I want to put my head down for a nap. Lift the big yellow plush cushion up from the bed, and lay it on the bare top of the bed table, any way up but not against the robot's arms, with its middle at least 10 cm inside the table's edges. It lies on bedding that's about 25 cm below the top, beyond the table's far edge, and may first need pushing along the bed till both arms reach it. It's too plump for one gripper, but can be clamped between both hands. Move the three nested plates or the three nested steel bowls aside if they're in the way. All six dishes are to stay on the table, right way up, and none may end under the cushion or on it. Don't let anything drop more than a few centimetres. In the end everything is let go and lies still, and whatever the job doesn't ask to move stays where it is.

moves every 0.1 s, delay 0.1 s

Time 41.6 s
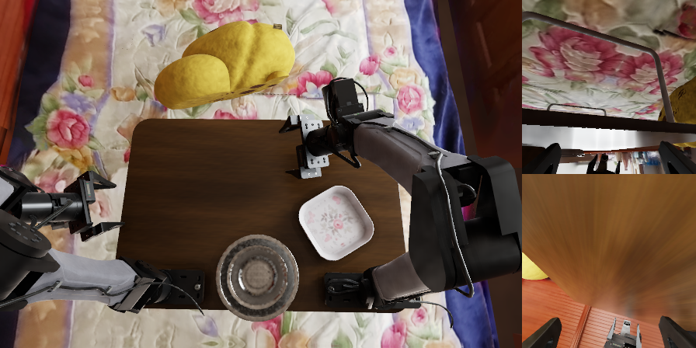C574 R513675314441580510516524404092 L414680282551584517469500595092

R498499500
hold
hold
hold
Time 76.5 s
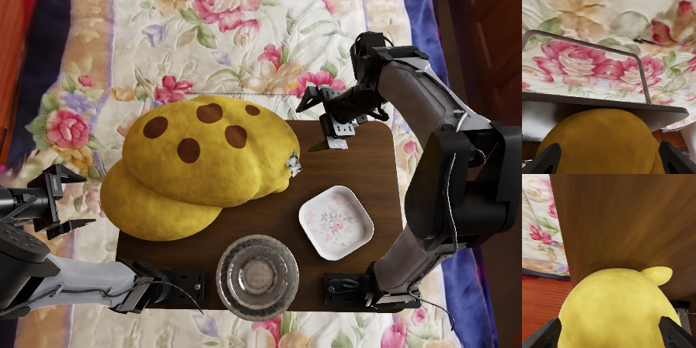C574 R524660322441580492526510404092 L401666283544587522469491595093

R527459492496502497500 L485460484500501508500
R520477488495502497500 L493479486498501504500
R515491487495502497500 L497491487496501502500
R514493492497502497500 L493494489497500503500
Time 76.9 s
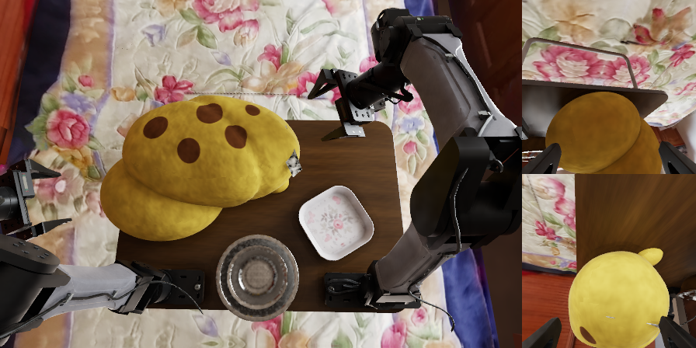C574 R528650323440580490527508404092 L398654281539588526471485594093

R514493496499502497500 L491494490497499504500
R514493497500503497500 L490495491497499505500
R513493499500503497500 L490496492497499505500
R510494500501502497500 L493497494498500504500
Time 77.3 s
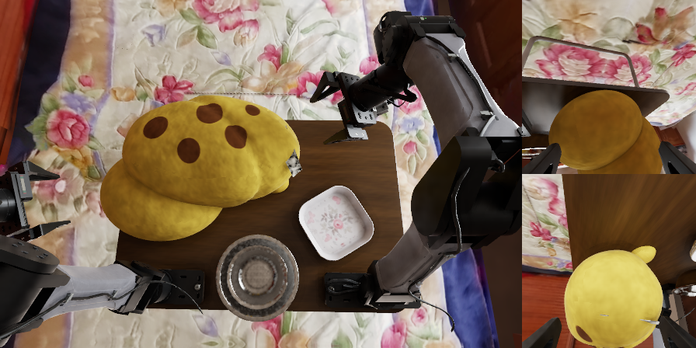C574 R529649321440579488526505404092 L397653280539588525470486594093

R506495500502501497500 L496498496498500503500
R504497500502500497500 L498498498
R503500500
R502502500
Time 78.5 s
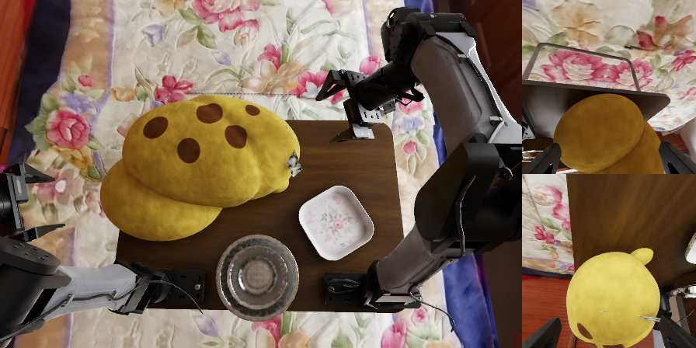C574 R532647321443581490525506404092 L396653279536590523471487595093

hold
hold
hold
hold
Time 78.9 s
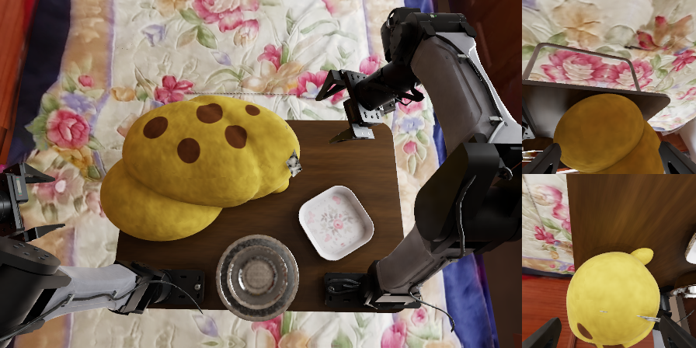C574 R532647321443581490525506404092 L396653279536590523471487595093

hold
hold
hold
hold
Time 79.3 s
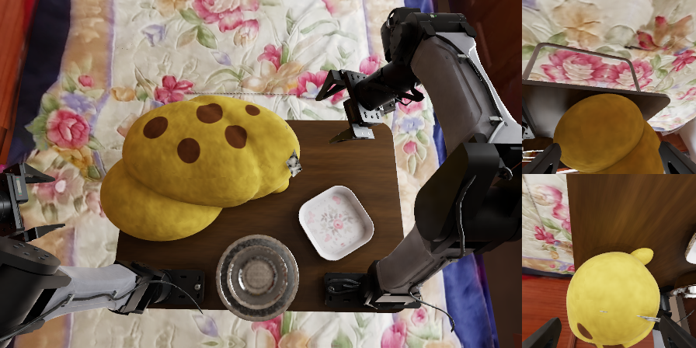C574 R532647321443581490525506404092 L396653279536590523471487595093

done
